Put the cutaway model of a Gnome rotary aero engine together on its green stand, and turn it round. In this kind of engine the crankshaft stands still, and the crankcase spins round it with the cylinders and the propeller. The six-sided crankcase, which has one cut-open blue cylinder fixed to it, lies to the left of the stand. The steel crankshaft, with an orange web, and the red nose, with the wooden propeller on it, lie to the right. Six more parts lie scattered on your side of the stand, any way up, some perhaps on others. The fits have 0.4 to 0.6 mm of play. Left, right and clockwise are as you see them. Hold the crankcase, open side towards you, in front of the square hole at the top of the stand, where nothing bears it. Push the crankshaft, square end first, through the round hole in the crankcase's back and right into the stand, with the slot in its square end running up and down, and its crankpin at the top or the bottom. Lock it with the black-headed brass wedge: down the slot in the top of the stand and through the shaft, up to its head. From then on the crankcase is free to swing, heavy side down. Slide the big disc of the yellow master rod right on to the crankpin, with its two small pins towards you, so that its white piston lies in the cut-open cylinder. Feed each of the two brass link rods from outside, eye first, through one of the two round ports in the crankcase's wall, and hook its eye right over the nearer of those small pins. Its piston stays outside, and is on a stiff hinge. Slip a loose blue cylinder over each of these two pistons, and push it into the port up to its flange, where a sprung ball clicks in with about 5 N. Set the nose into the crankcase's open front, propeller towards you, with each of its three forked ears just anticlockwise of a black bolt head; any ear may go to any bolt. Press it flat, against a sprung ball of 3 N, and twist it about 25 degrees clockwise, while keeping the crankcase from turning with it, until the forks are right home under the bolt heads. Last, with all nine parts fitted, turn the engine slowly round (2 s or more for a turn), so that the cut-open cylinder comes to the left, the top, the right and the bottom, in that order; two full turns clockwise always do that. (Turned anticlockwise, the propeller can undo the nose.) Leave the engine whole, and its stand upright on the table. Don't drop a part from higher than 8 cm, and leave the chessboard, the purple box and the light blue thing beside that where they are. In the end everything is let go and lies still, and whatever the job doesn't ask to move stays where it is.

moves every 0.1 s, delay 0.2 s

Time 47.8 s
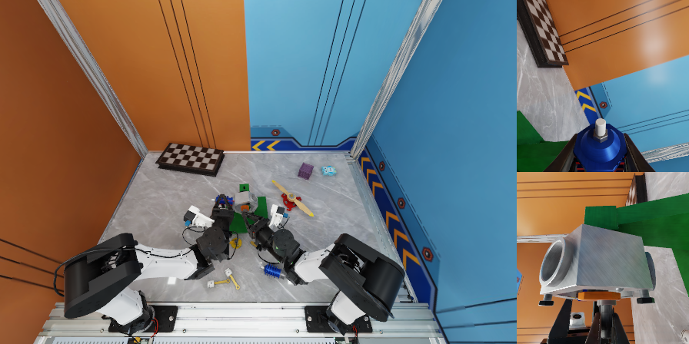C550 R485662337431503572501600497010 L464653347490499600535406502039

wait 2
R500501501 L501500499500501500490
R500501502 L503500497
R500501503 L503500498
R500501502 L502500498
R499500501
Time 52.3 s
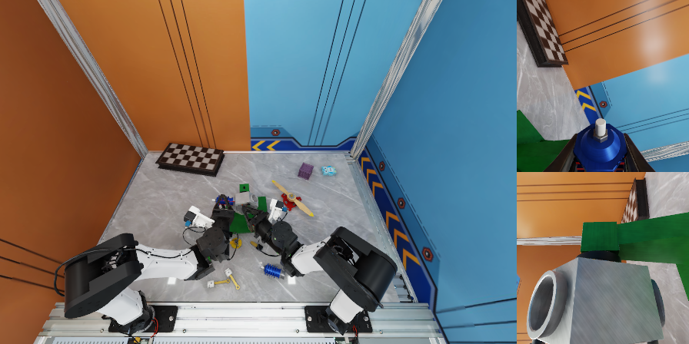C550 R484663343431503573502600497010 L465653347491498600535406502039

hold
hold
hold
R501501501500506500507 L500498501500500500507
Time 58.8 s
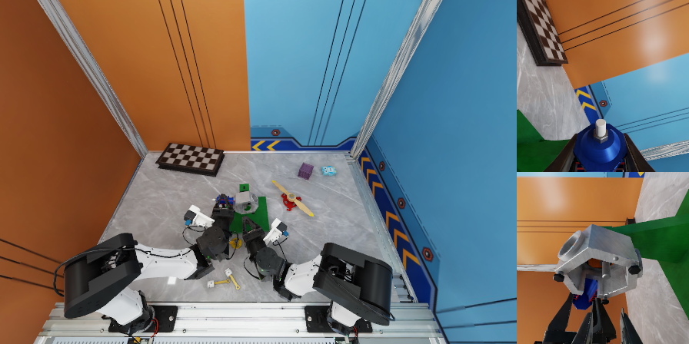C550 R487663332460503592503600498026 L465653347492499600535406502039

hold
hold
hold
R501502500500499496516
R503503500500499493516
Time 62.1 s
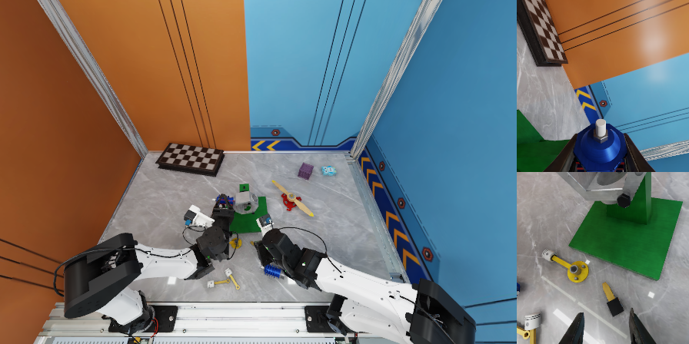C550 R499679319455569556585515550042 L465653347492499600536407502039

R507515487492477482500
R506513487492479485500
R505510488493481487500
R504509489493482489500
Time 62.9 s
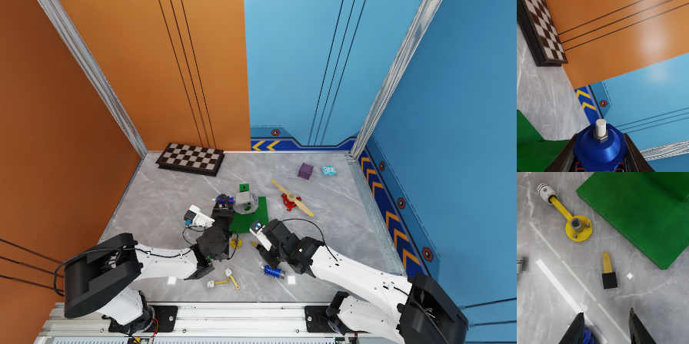C550 R502685314461585535566499575042 L465653347492499600536407502039

R500502495496494498500
R499500497496496499500
R499500498496497499500
R499500498496498499500
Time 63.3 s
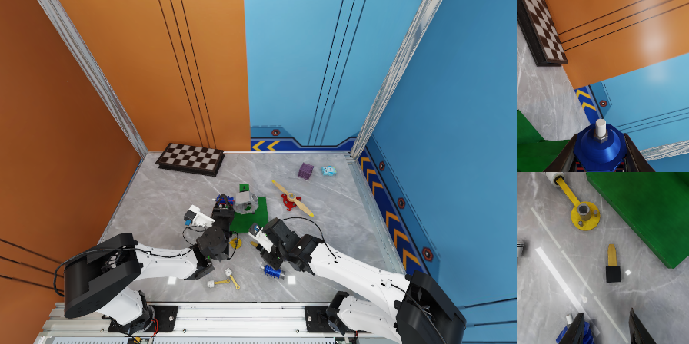C550 R503686313462587530559498580042 L465653347492499600536407502039

R499500498497498500500
R499501498
hold
hold
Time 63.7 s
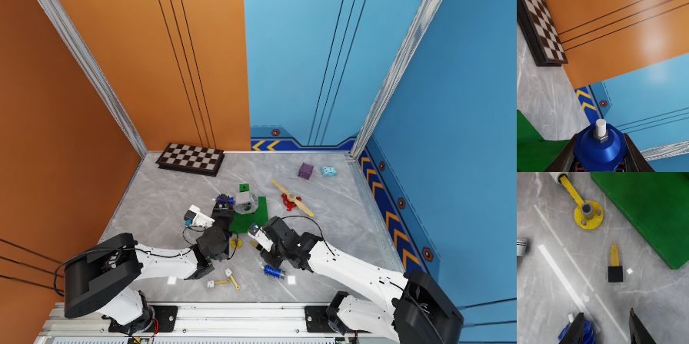C550 R503686313462588527558500582042 L465653347492499600536407502039

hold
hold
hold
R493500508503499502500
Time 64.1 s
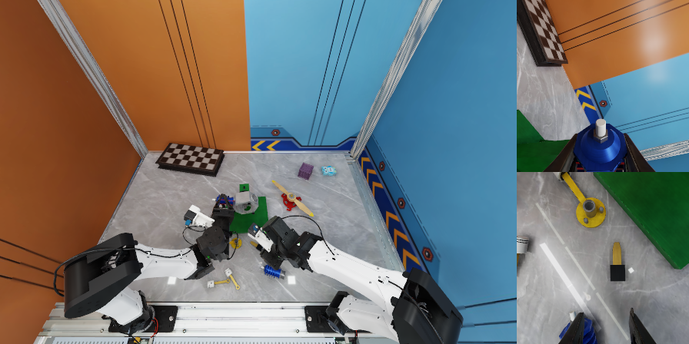C550 R503686312462589526557501582042 L465653347492499600536407502039

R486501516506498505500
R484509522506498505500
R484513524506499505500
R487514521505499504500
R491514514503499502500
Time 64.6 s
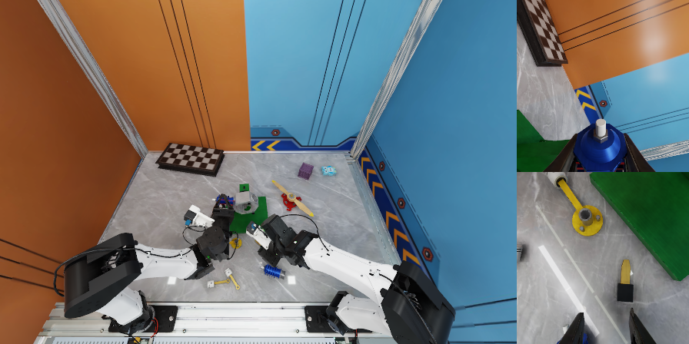C550 R501689316460588527556500583042 L465653347492499600536407502039

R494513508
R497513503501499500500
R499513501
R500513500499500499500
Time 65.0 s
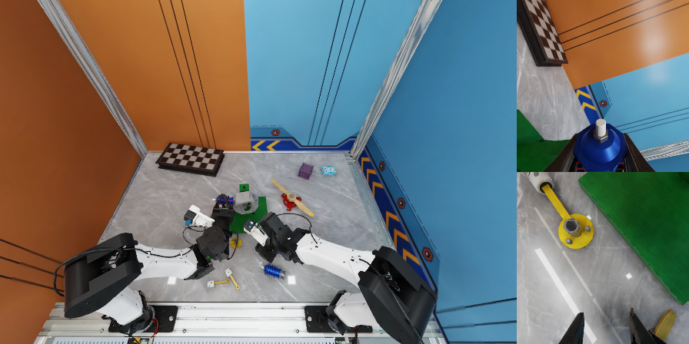C550 R498693320459587529556499583042 L465653347492499600536407502039

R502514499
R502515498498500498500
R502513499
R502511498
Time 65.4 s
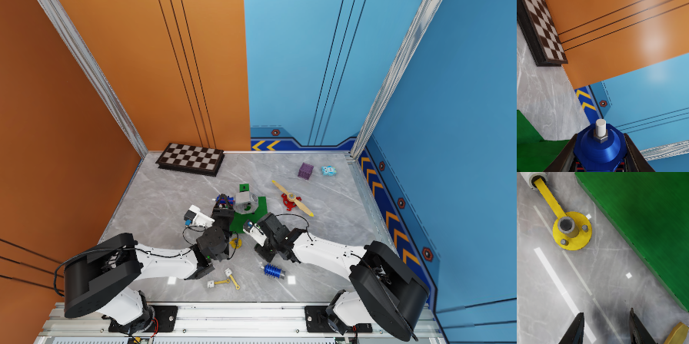C550 R498696321460587528556499583042 L465653347492499600535407502039

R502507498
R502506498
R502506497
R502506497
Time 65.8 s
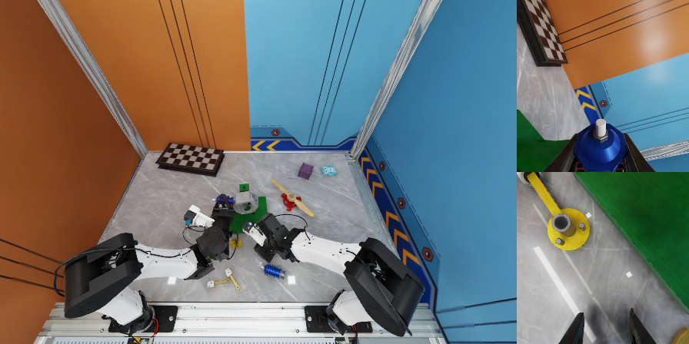C550 R497697321461588527556499583042 L465653347492499600535407502039

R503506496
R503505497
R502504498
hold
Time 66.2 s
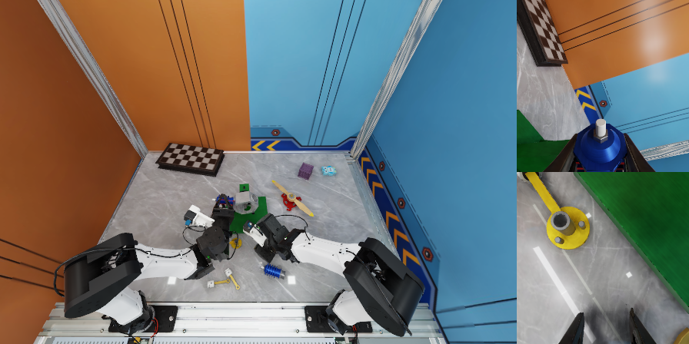C550 R498698321461588527556499583042 L465653347492499600535407502039

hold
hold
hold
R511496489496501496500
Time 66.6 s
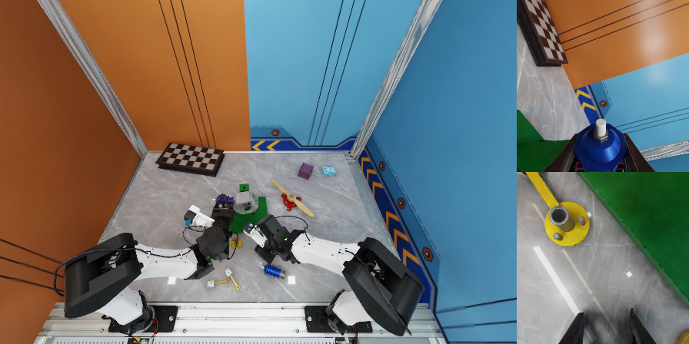C550 R498699321461588527556499583042 L465653347492499600535407502039

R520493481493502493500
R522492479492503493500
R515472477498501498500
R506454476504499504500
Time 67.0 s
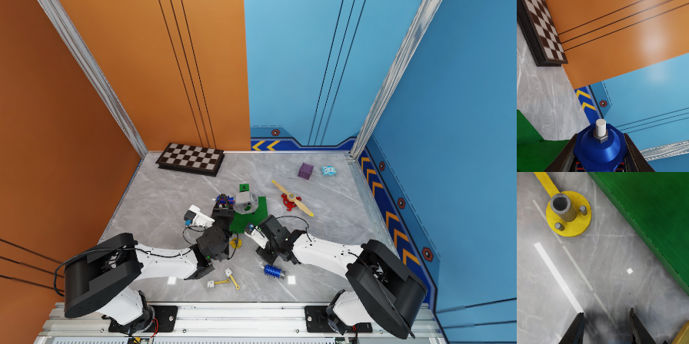C550 R500698318463590525556500583042 L465653347492499600535407502039

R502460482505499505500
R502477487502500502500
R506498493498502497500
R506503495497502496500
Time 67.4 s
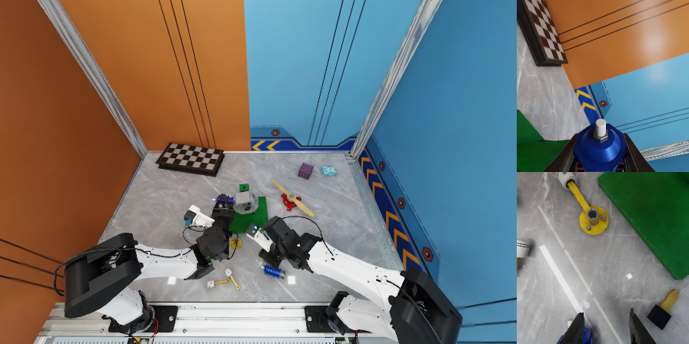C550 R501686313458586528554499584042 L465653347492499600535407502039

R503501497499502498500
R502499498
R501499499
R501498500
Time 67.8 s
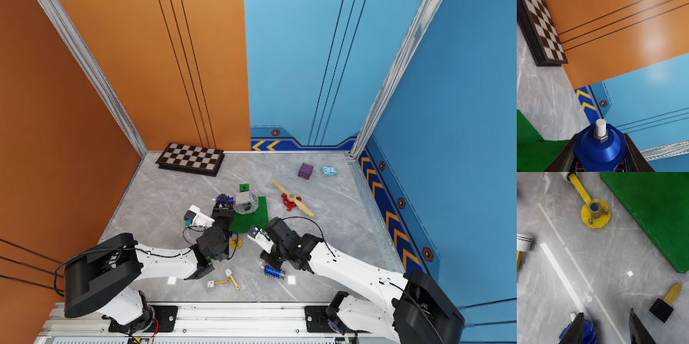C550 R502687312459588526554500584042 L465653347492499600535407502039

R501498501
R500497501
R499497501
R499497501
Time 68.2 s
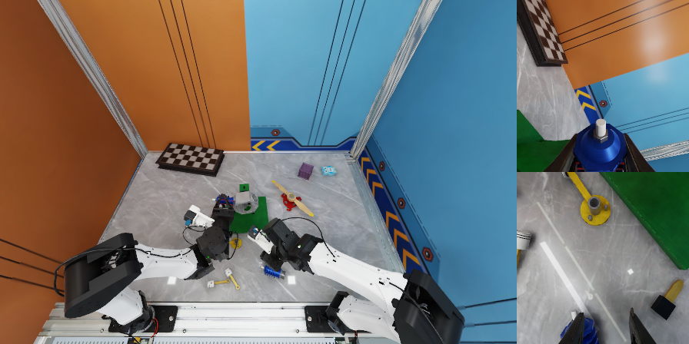C550 R503687311461588526555500583042 L465653347492499600535407502039

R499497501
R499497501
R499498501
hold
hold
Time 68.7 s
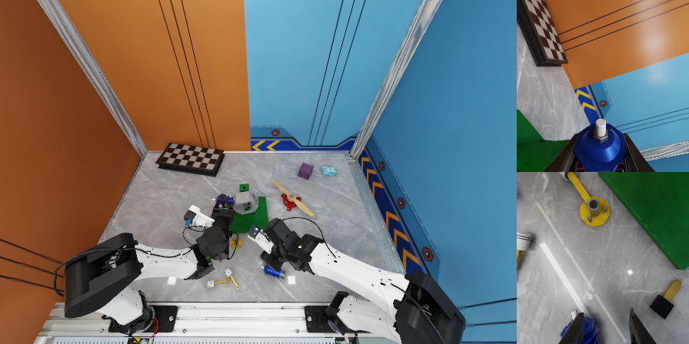C550 R503687311460588527555500583042 L465653347492499600535407502039

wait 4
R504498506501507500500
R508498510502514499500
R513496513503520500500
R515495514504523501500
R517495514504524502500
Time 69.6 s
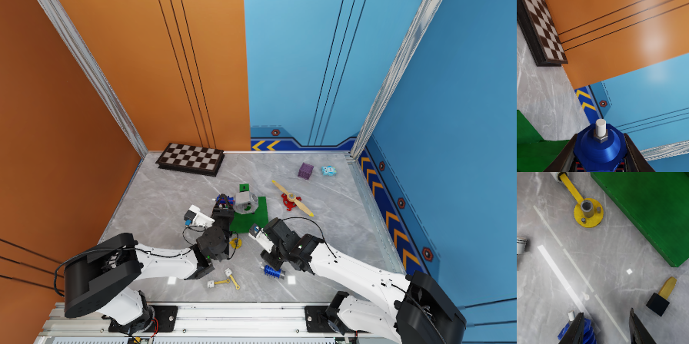C550 R504686313462588530560499580042 L465653347492499600535407502039

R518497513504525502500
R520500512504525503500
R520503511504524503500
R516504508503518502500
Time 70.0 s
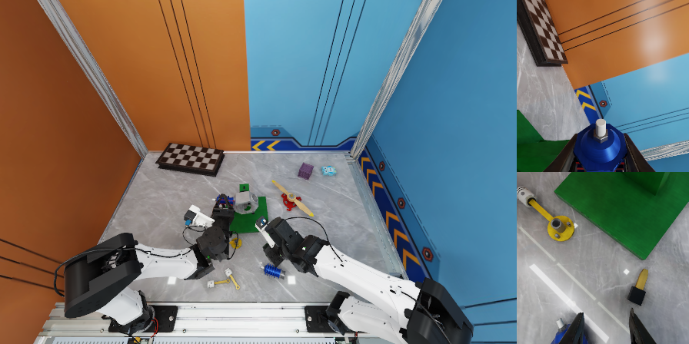C550 R508683317468585542576497565042 L465653347492499600535407502039

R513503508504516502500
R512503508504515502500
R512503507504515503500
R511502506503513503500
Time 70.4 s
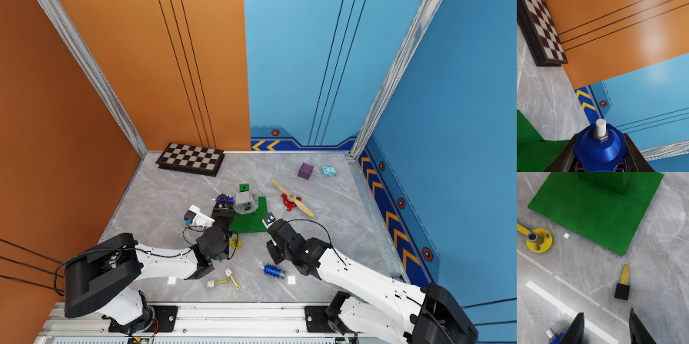C550 R512682320474583550586497551042 L465653348492499600535407502039

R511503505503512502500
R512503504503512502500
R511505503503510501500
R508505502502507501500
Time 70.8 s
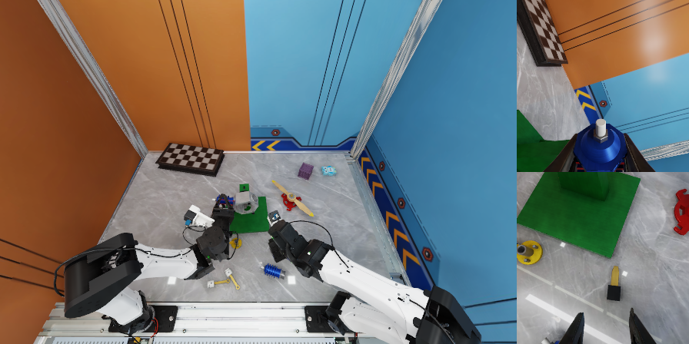C550 R514681321477580555591498541042 L465653348491499600535407502039

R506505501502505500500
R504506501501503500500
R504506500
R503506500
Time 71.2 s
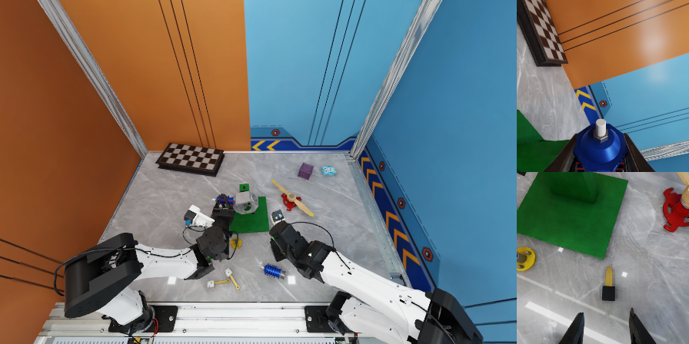C550 R515681322479579557593498536042 L465653348491499600535407502039

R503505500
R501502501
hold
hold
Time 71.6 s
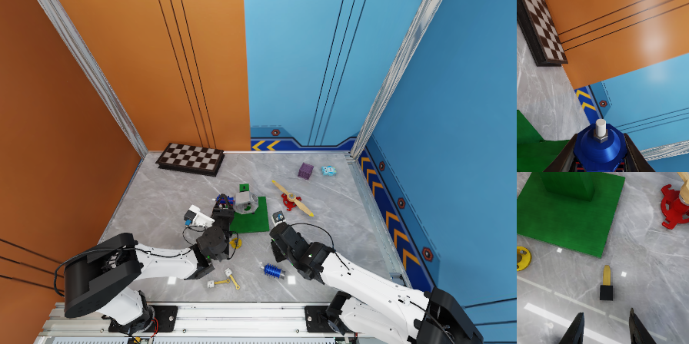C550 R516682322481579558594498534042 L465653348491499600535407502039

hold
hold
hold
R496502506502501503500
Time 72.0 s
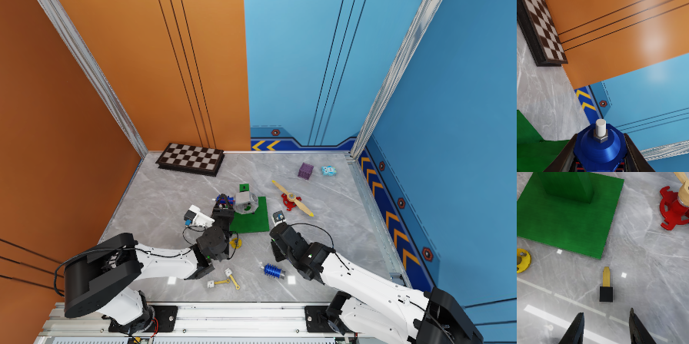C550 R516682322480579559594498534042 L465653348491499600535407502039

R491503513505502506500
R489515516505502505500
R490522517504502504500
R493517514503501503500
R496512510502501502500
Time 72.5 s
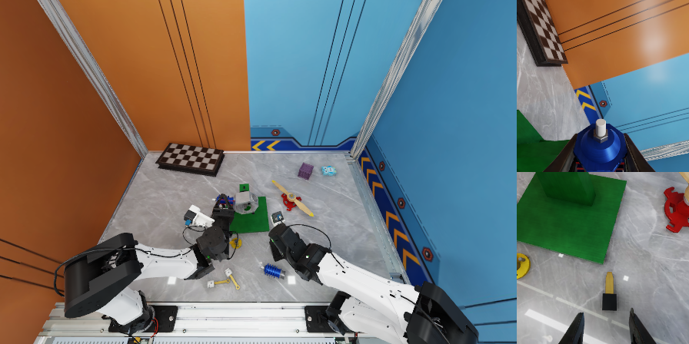C550 R514686324479577560594499533042 L465653348491499600535407502039

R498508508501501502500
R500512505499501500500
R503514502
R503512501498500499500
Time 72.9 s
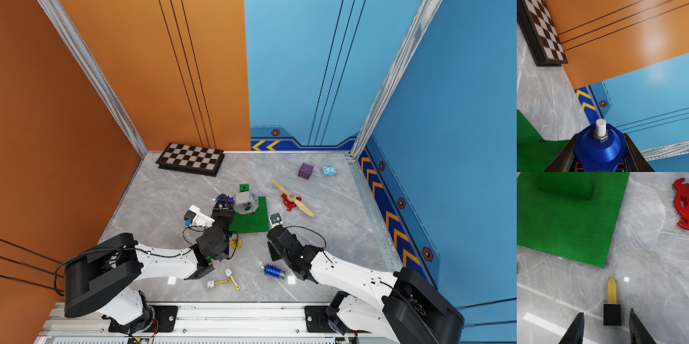C550 R514691326479577561595500533042 L465653348491499600535407502039

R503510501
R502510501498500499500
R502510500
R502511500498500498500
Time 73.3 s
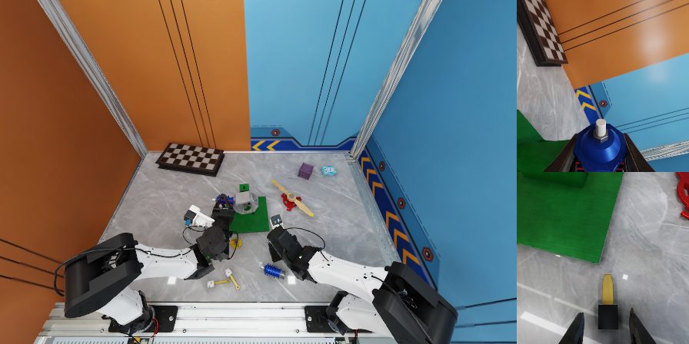C550 R515695326481578560595499532042 L465653348491499600535406502039

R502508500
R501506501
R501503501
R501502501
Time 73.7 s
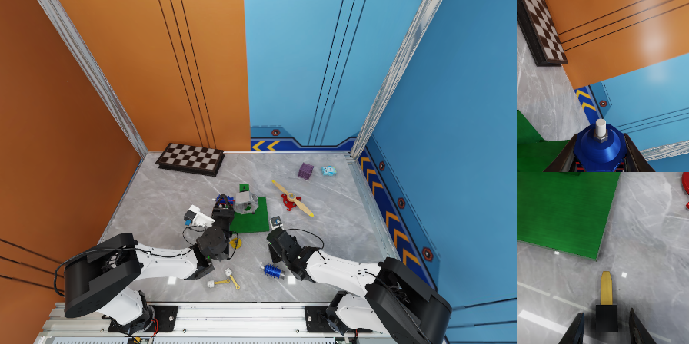C550 R515698326482579559595498532042 L465653348491499600535406502039

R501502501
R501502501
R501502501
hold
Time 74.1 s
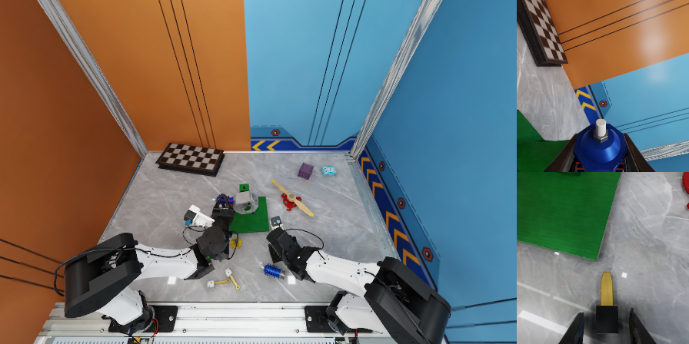C550 R515698326482579559595498531042 L465653348491499600535406502039

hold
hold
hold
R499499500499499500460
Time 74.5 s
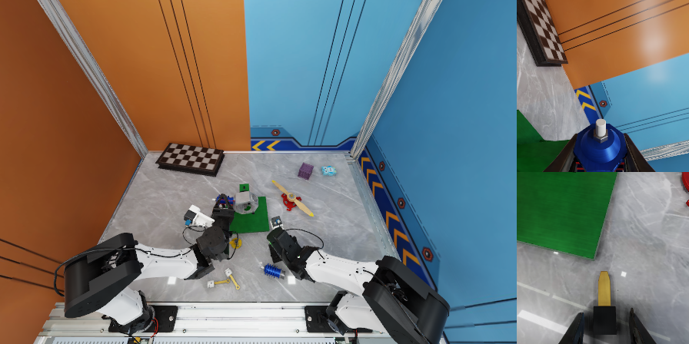C550 R516698326483579559595498531042 L465653348491499600535406502039

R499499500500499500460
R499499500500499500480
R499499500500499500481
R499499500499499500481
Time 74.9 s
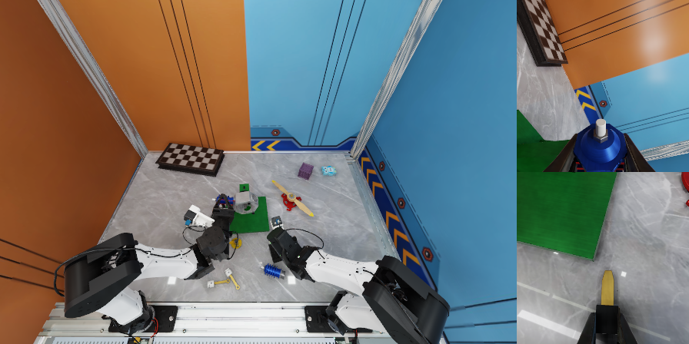C550 R516698326483579559595498531020 L465653348491499600535406502039

R499499500499499501481
hold
hold
hold
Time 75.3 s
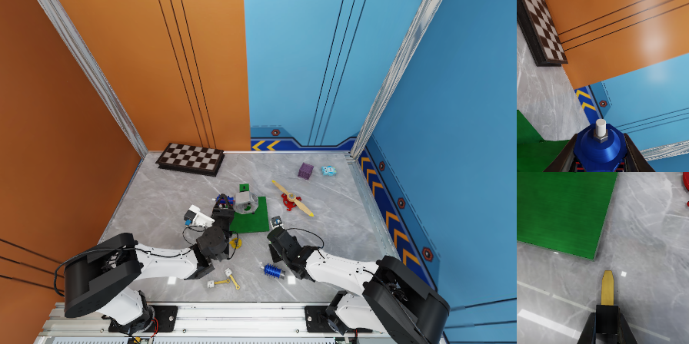C550 R516698326482579558595498532020 L465653348491499600535406502039

hold
hold
hold
hold
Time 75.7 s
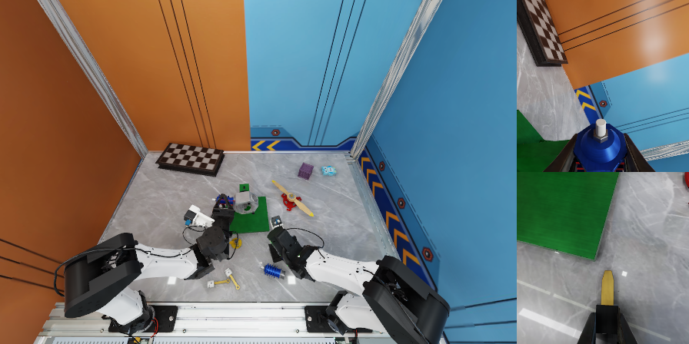C550 R515698326482580558595498532020 L465653348491499600535406502039

R503496491495501499490
R507492482490501498490
R503477491487505504490
R499465502487510510490
R498467510485514513490
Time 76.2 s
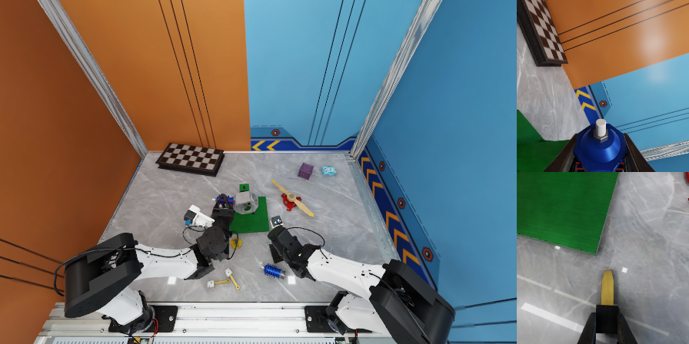C550 R516696324482582554595499533020 L465653348491499600535406502039

R499474508483515514490
R501483503481515514490
R501488502480515513490
R499489503479516514490
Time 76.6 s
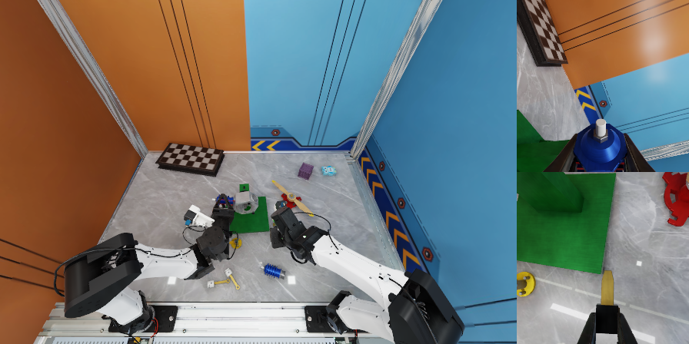C550 R515683330477584548597516520020 L465653348491499600535406502039

R498487505480516514490
R497486505480516515490
R497485505481516515490
R497486505480517515490
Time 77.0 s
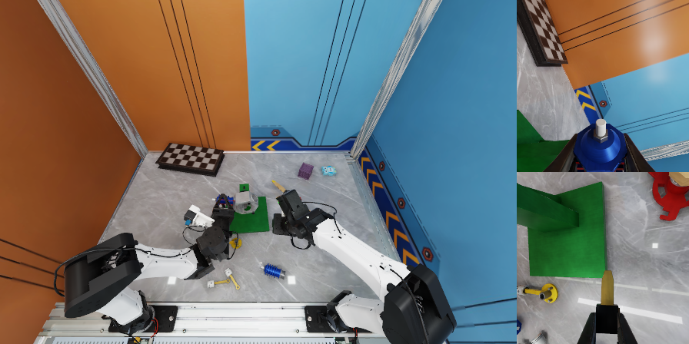C550 R515676334471588538595531501020 L465653348491499600535406502039

R496486505480517515490
R496486506480517515490
R496485506480517515490
R496485507480517515490
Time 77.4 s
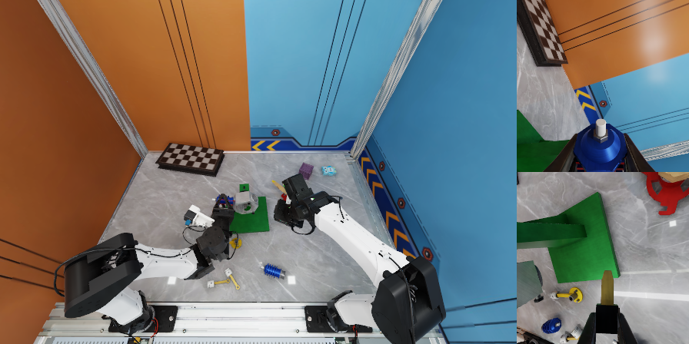C550 R515669338464588530588543480020 L465653348491499600535406502039

R495485507480518515490
R491486507480517515490
R488486506479517514490
R483486507478517514490
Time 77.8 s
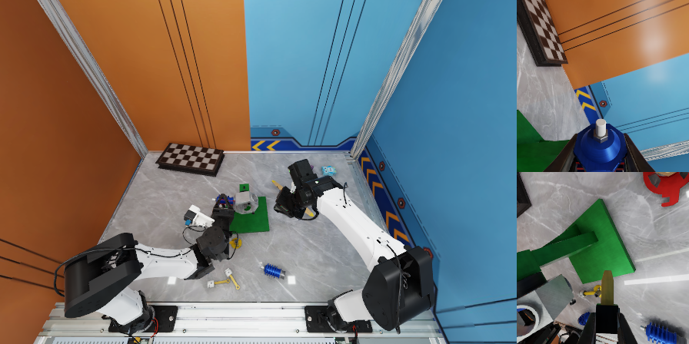C550 R515662343455586524576550459020 L465653348491499600535406502039

R481486507478517514490
R480486507477517514490
R480486506476517513490
R480486507475517513490
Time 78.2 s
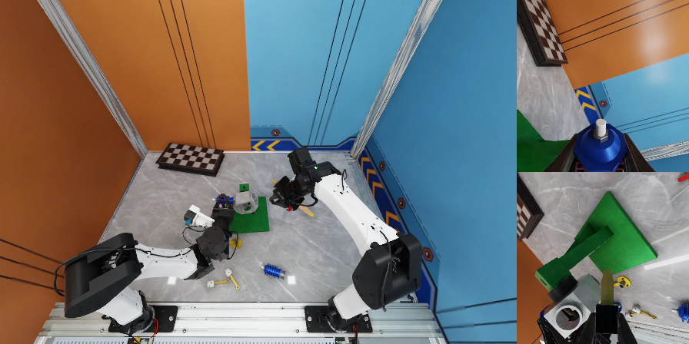C550 R510656347447583517561551440020 L465653348491499600535406502039

R480487506475516512490
R479487505474516511490
R478488504473515511490
R478488503472515511490
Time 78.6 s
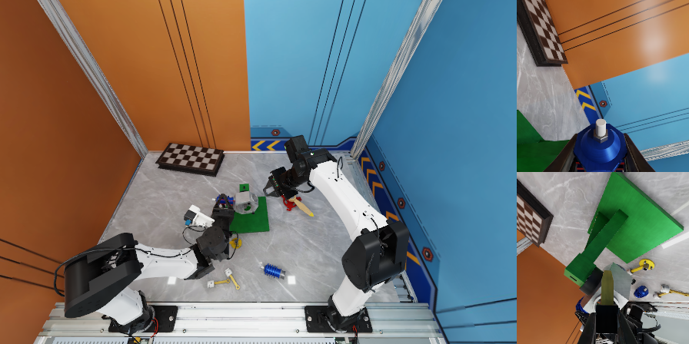C550 R504649351439579511544546423020 L465653348491499600535406502039

R479488503471514510490
R479488502470514509490
R479489502470514509490
R477488507472513510490
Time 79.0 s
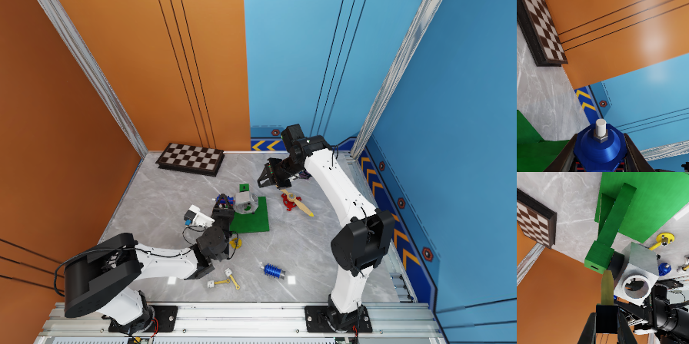C550 R499642355432573506528533410020 L465653348491499600535406502039

R474487513476512510490
R476495510481509508490
R481506502483505505490
R485513495484503502490
